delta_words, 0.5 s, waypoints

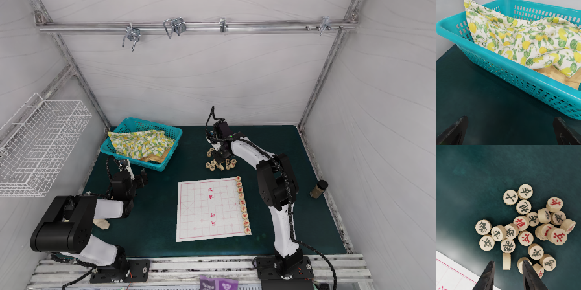R 5 785 587, -25 89 38, 78 -4 63, 30. L -391 793 496, -23 42 88, 97 -1 26, 93. Camera 872, 0 77 64, 100 0 0

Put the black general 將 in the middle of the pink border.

R left 5 down 20 away 7 tipnear 1 ccw 8 close 1 L right 0
